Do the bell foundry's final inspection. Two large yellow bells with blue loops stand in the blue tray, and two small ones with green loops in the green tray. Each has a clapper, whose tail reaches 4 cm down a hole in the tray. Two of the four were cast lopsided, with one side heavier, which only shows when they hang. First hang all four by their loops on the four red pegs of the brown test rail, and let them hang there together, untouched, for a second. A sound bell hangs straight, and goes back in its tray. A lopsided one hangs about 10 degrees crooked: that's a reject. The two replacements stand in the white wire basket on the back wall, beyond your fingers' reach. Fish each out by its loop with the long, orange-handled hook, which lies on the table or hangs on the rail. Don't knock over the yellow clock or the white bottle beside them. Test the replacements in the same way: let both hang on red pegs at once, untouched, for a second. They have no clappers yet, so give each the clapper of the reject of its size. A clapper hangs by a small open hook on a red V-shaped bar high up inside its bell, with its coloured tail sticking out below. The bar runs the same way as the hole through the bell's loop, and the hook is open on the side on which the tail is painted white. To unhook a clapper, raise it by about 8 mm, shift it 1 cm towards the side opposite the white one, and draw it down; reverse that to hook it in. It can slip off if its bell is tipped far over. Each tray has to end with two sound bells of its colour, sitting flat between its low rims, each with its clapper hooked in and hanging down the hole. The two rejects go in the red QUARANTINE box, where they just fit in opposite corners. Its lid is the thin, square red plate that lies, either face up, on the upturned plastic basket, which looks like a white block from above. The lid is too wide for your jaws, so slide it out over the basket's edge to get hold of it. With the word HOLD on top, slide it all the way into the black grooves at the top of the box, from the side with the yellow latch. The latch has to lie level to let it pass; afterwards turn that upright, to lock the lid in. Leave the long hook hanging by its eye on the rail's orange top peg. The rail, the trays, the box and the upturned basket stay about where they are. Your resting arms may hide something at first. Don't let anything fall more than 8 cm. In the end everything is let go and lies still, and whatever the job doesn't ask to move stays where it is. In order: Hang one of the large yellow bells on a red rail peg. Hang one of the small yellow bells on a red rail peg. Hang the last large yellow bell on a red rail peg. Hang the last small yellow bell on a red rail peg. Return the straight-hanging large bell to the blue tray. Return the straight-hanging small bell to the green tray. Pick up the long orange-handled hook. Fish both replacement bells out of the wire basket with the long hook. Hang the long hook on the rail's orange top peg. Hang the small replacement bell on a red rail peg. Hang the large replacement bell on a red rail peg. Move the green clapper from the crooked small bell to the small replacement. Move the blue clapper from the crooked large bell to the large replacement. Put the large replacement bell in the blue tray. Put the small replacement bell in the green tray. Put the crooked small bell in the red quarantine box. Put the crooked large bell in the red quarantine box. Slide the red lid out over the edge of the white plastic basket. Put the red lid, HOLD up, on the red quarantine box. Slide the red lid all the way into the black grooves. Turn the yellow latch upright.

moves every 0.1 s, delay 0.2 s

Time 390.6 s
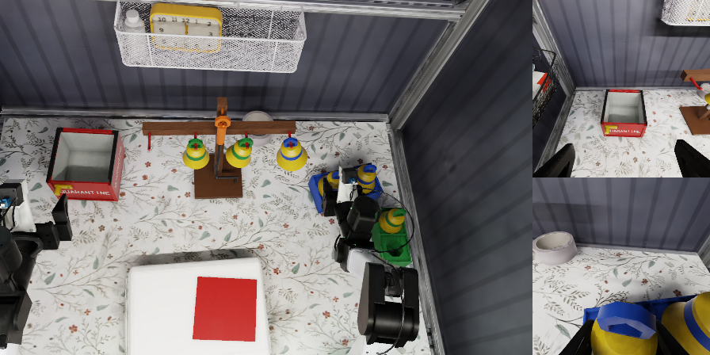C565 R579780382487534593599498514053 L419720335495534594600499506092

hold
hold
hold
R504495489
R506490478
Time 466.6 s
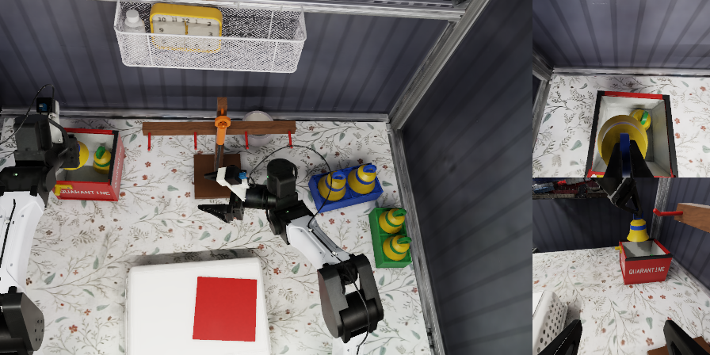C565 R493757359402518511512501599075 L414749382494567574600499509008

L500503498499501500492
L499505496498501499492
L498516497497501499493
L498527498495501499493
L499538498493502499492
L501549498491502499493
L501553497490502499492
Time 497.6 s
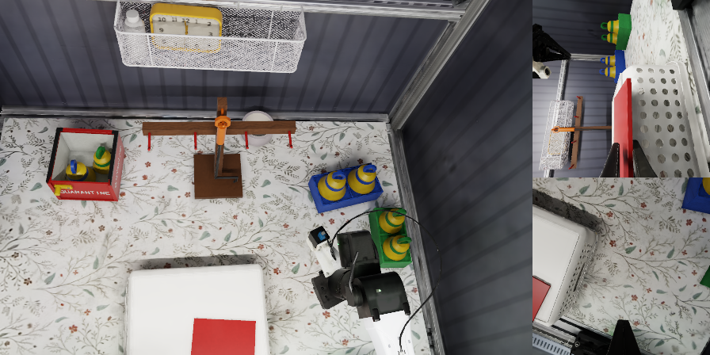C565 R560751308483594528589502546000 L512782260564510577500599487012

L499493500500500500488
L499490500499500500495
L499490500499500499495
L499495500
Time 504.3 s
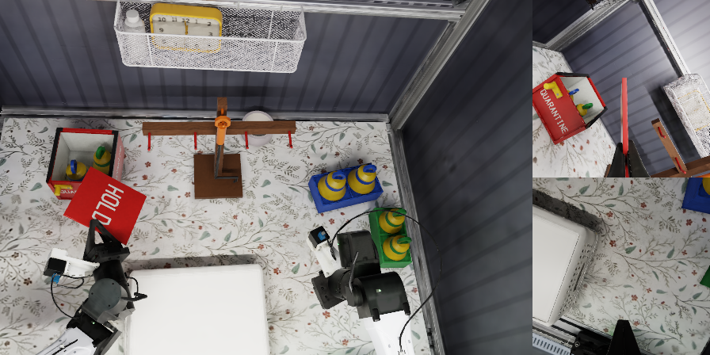C565 R560751308483594528589502546000 L438746333460498591544412518004

L476527500504494484497
L475527499505494482497
L479523498504495485497
L474525497505493483497
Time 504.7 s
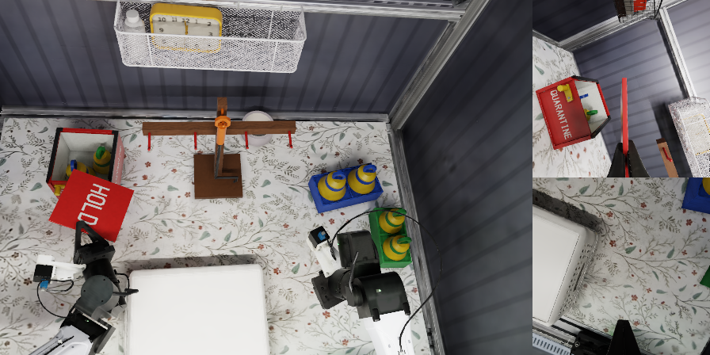C565 R560751308483594528589502546000 L429751333452501588528405516004

L473527496506493482497
L477526497505494485497
L478525496504494486497
L481521497505495486497
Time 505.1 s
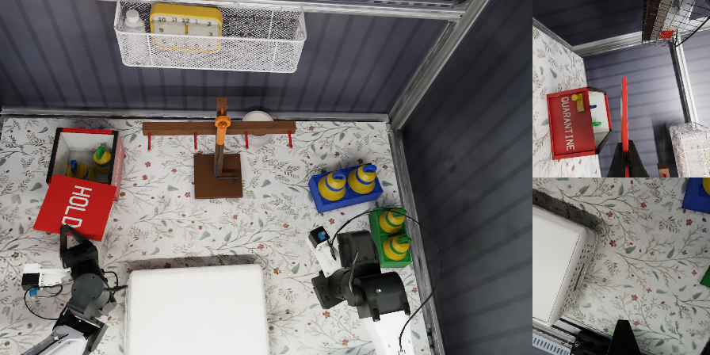C565 R560751308483594528589502546000 L419757332443504582512401512004

L486517497504497489497
L492515497502499493497
L501512498500501496497
L502510499
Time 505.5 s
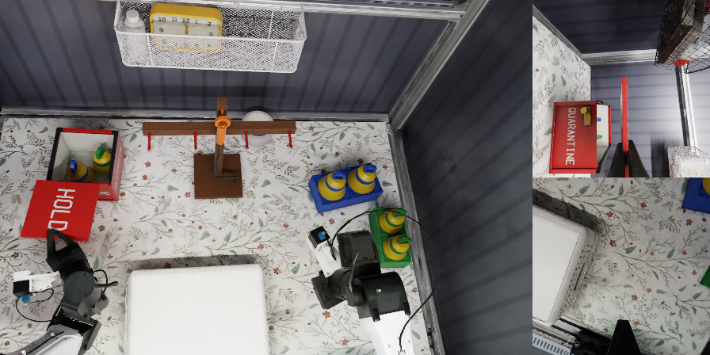C565 R560751308483594528589502546000 L414760331440505580501400507004

L502515504499501499497
L502518509500501500497
L501516508
L501509509
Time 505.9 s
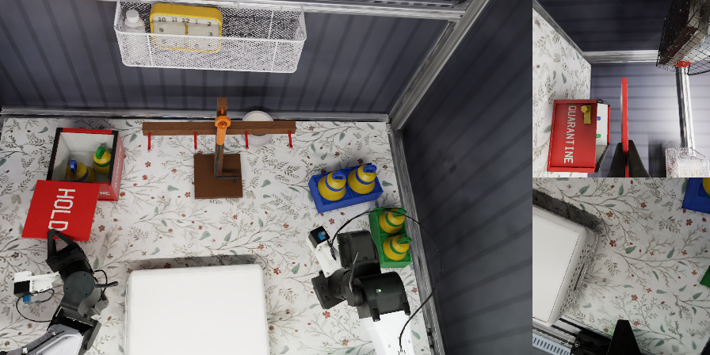C565 R560751308483594528589502546000 L414763332440506580500400508004

L501502510504501499497
L501503511504500499497
L501502510503500499497
L501500509504500499497
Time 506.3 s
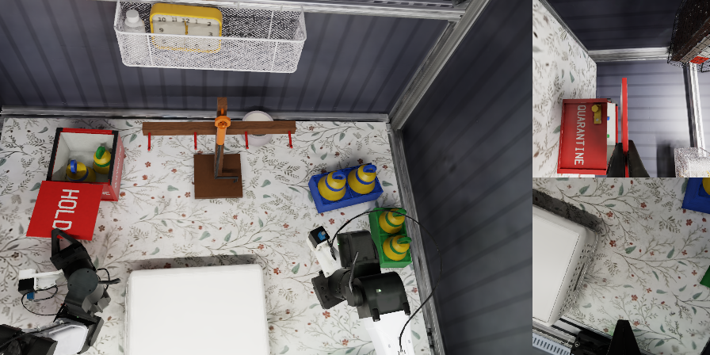C565 R560751308483594528589502546000 L414767334440506580500400508004

L501500509504500499497
L501502510
L502503510
L501502509
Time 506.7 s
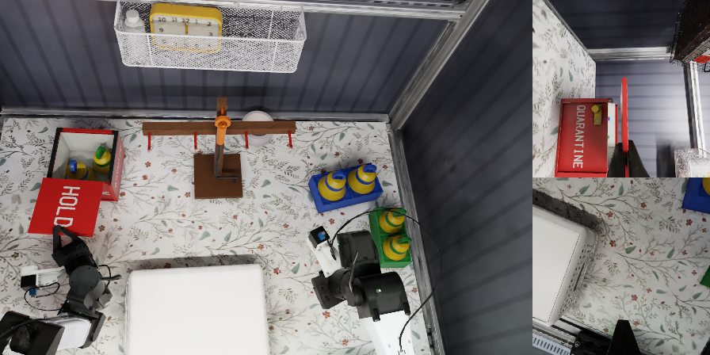C565 R560751308483594528589502546000 L414768337440505580499400506004

L501501506
L501501504
L501500503
L501500503
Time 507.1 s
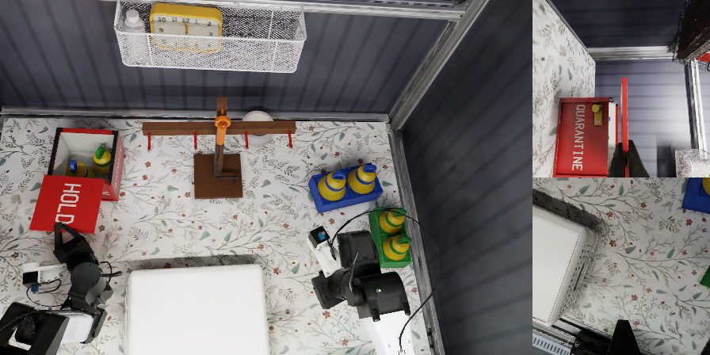C565 R560751308483594528589502546000 L414768338440504580499400505004

L501501502
L501501502
L501501502
hold
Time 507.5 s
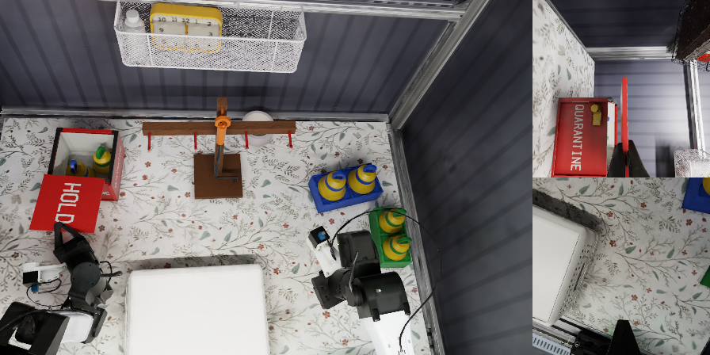C565 R560751308483594528589502546000 L414768338440504580499400504004

hold
hold
hold
hold
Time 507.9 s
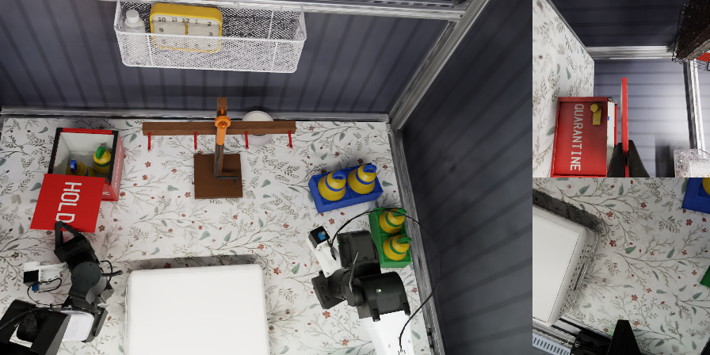C565 R560751308483594528589502546000 L414768339440504580499400504004

L502503499
L504505499500499501497
L506507499
L503504498
L504502497501497501497
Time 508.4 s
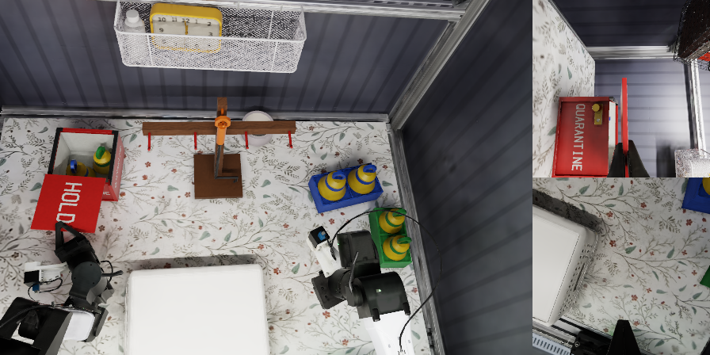C565 R560751308483594528589502546000 L414770339440504580499400505004

L504502497501496501497
L505505497501496501497
L503504497500497501497
L501500496
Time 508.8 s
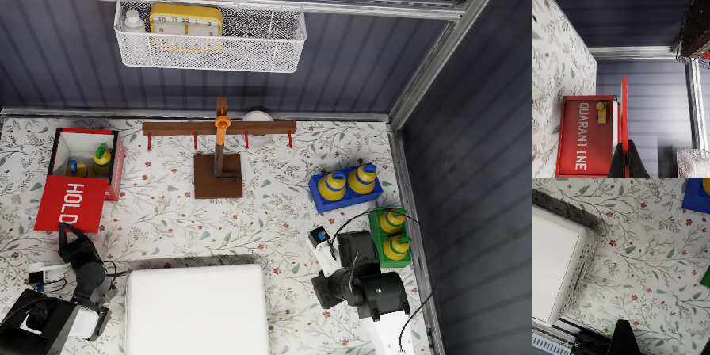C565 R560751308483594528589502546000 L416772339439503579499400504004

L500498497
L501498497
L501499498
L502499498
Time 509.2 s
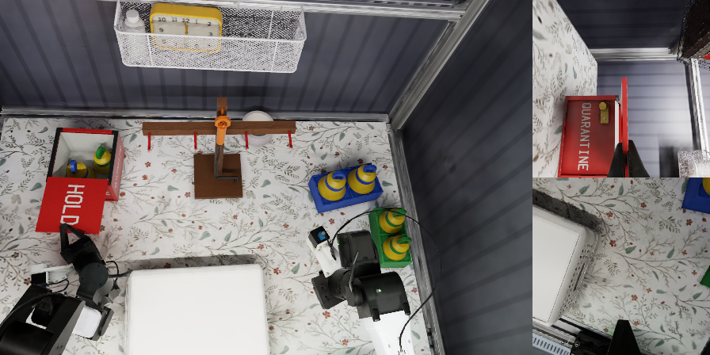C565 R560751308483594528589502546000 L416772339438503578499400503004

L501499498
hold
hold
hold
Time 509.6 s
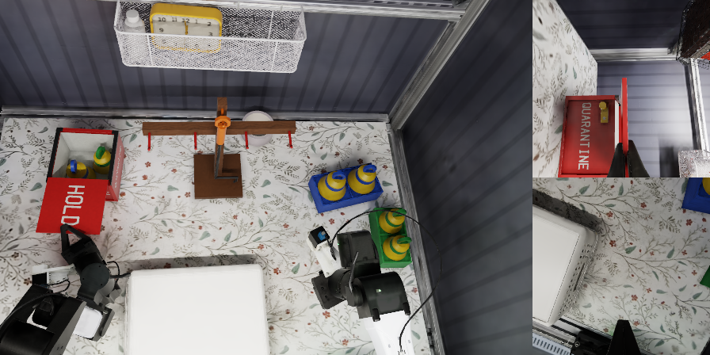C565 R560751308483594528589502546000 L416772339437503578500400504004

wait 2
L500503499
L500506499
L500507499
L500511499498499500497
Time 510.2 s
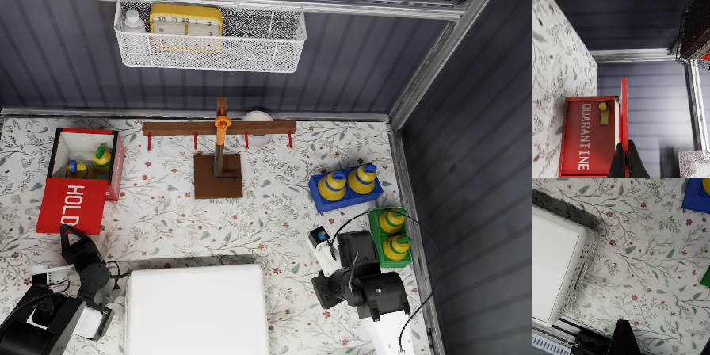C565 R560751308483594528589502546000 L416772339437502578500400503004

L500513499
L500511499
L500512500
L500511500
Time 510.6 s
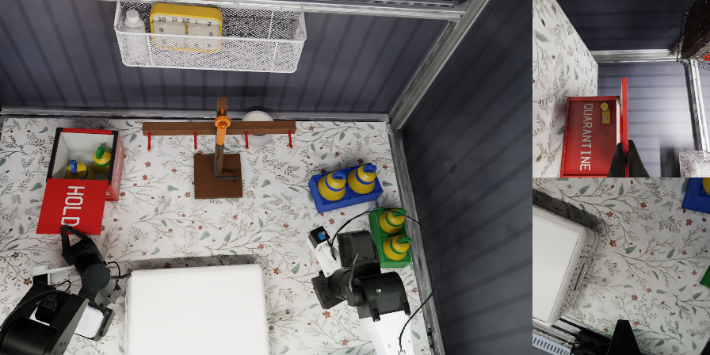C565 R560751308483594528589502546000 L416774338437503577500400504004

L500509500
L500507500
L500506500
L500506500
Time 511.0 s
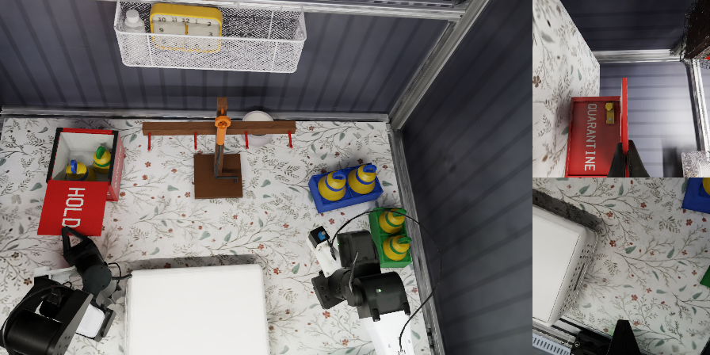C565 R560751308483594528589502546000 L416775338436503577500400504004

L500506500
L500506500
L500505500
L500505500
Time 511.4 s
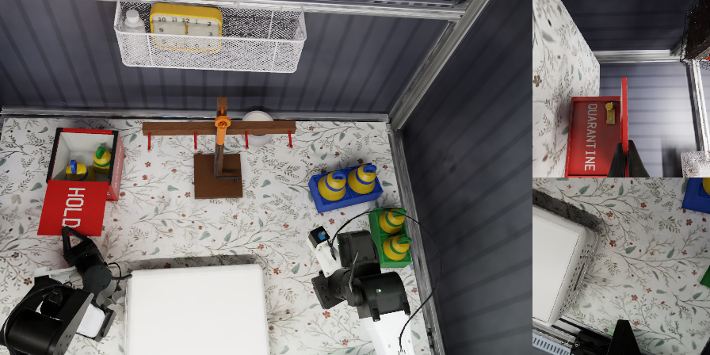C565 R560751308483594528589502546000 L416775338436503577500400503004

L500504500
L500504500
L500504500
L499504500
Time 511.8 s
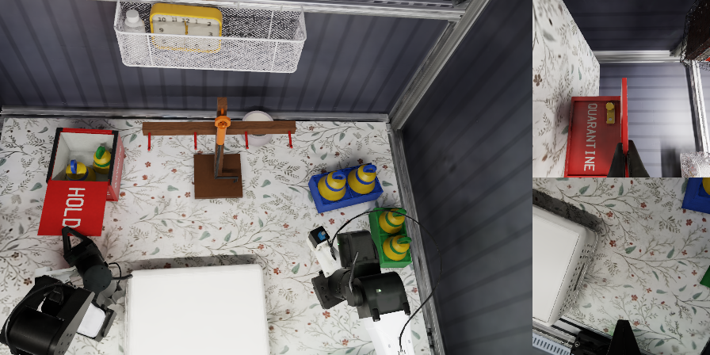C565 R560751308483594528589502546000 L416775338436503577499400502004

L499504500
L500504500
L499504500
L499504500
L499504499
L500504499
L500504499
L500503499
L499503499
L499502500
L499503500
L500502500
L501502499
L499502499498501501509
L498502500
L498502502
L499501504
L500500507
L500500510
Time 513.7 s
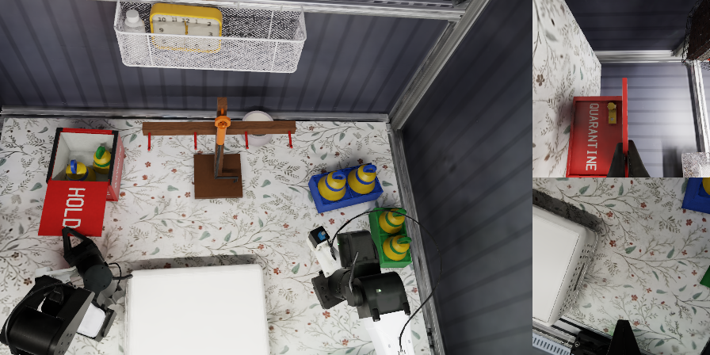C565 R560751308483594528589502546000 L416776338436503577499400503004

L500500509
L499499509
L499499510
L500499509
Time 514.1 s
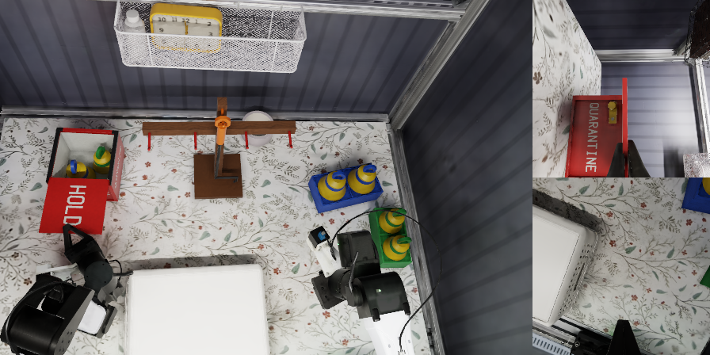C565 R560751308483594528589502546000 L416776340436504577499400504005

L500499507
L500499503
L500499503
L500499502
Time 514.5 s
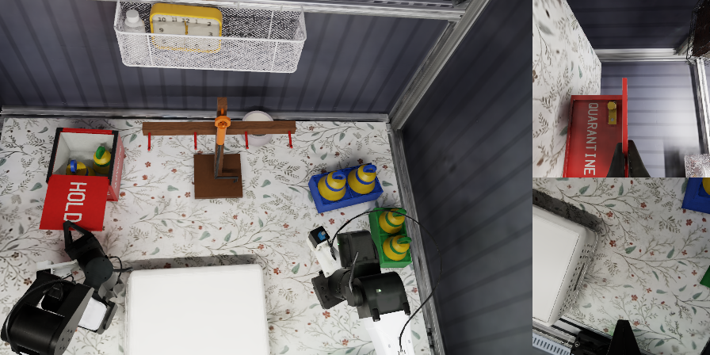C565 R560751308483594528589502546000 L416776342436504577499400504005

L500499502
L500499502
L500499502
hold
hold
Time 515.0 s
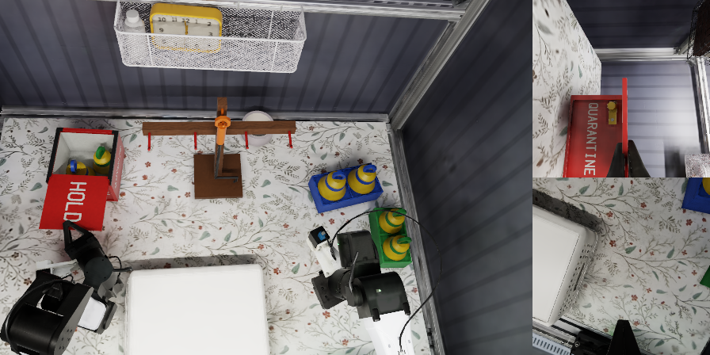C565 R560751308483594528589502546000 L416776342437504577499400504005

hold
hold
L501499505
L501500510
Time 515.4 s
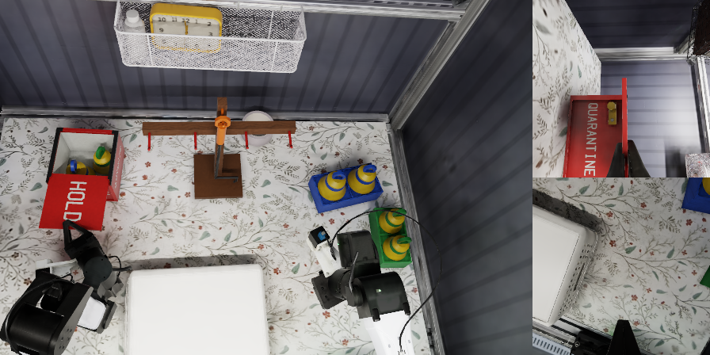C565 R560751308483594528589502546000 L416776343437504578499400504005

L501500513
L501501512
L500501510
L500501509
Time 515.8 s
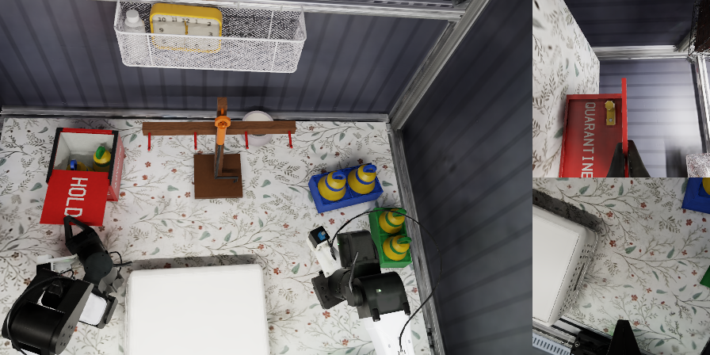C565 R560751308483594528589502546000 L416776346437503578500400504005

L500501509
L501502509
L501502506
L501502503
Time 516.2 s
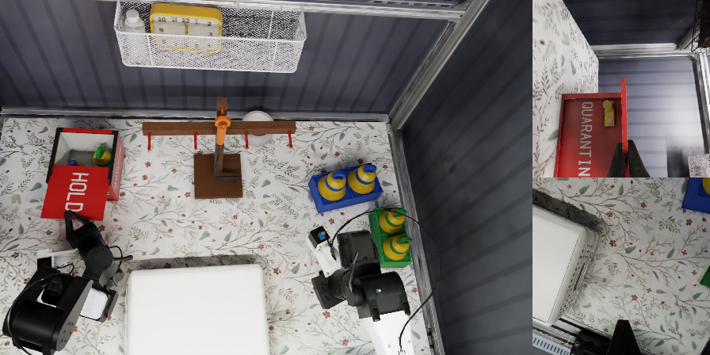C565 R560751308483594528589502546000 L416776349437503578501400504005

L501502501
hold
hold
hold
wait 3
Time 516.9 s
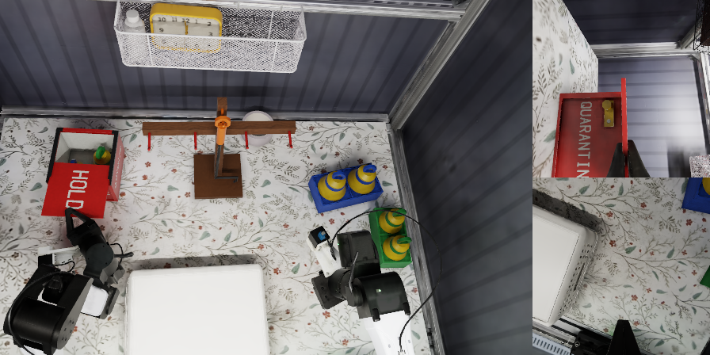C565 R560751308483594528589502546000 L416776350437503578501400504005

L500501500500500499517
L500501500500500500517
L500497500503500499510
L500492500505499498500
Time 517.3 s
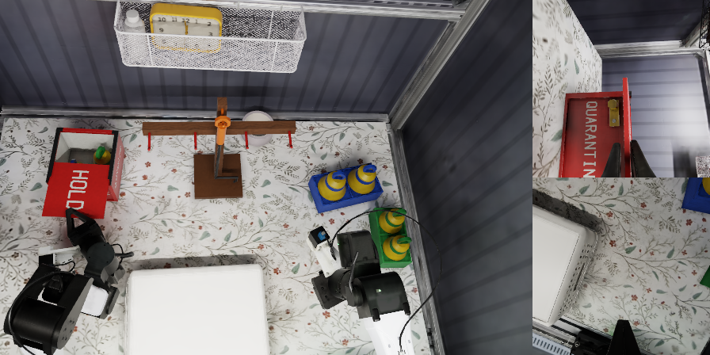C565 R560751308483594528589502546000 L416779350437506578501400509020

L500492500505499498500
L499492500505499498500
L507492490504499498500
L516491479503500497500
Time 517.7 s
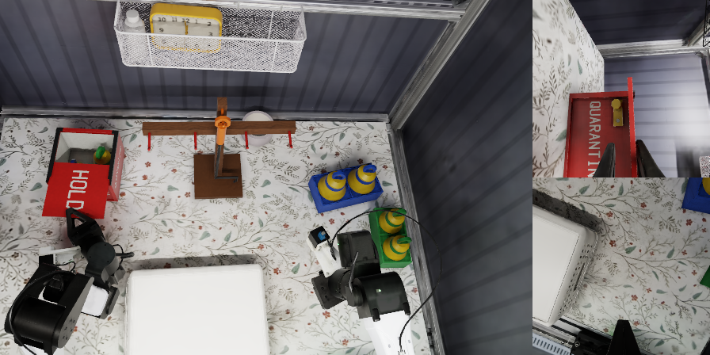C565 R560751308483594528589502546000 L416779350437506578501400509020

L520491471500500496500
L521490466498499495500
L511490470493500498500
L502493474489502502500
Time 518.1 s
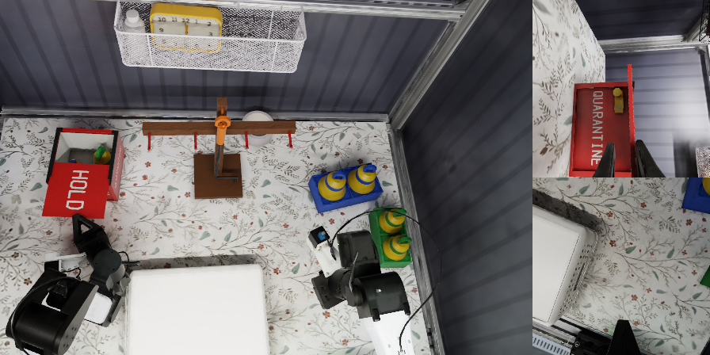C565 R560751308483594528589502546000 L423778344441508580500401510021

L494497476485505507500
L493501478482508510500
L494503480479511512500
L496503481478512513500
